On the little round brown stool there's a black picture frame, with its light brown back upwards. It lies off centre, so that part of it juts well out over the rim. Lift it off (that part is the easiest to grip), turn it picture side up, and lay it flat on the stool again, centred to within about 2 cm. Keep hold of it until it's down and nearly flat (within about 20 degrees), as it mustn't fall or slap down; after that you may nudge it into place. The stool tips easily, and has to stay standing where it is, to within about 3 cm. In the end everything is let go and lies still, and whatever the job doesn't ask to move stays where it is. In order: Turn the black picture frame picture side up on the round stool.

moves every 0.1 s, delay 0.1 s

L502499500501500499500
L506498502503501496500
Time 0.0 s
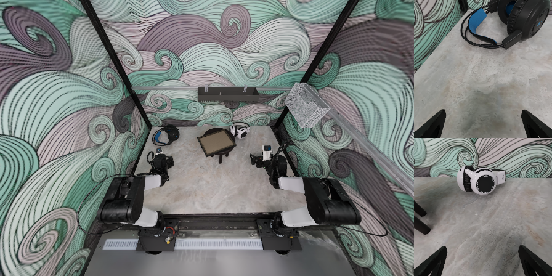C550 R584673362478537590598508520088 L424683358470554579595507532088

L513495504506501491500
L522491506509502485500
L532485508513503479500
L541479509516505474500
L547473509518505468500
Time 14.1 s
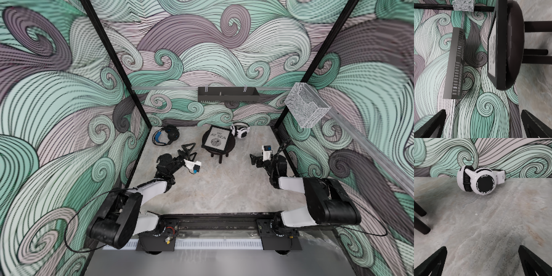C550 R584673362478537590598508520088 L485644352568503574500600496088

hold
hold
hold
hold
hold
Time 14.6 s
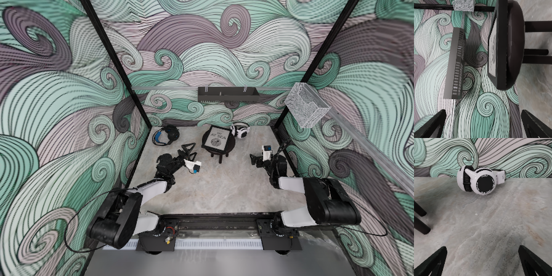C550 R584673362478537590598508520088 L485644352568503574500600497088

hold
hold
hold
hold
hold
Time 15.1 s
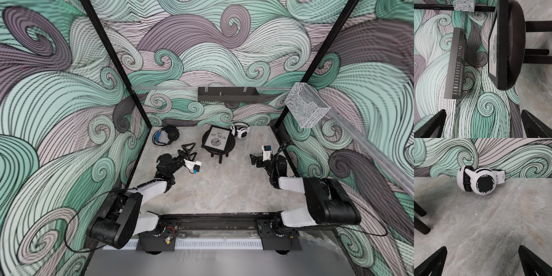C550 R584673362478537590598508520088 L485644352568502574500600497088

done
